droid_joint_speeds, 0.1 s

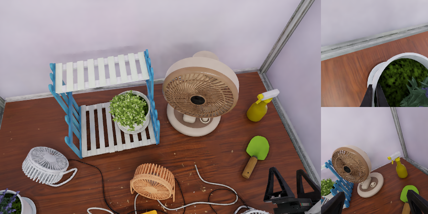R joints 2 10 19 -9 10 25, 234 -325 257, 99 -13 0, -12 -90 -42, 93. L joints 24 63 36 -26 -18 -43, 244 467 104, 39 52 -76, 90 -37 22, 6. Camera 161 12 807, 49 -10 -86, -19 -98 1

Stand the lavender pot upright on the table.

[0.00, 0.00, 0.00, 0.00, 0.00, 0.00, 0.00, 0.01, 0.00, 0.00, 0.00, 0.00, 0.00, 1.00]
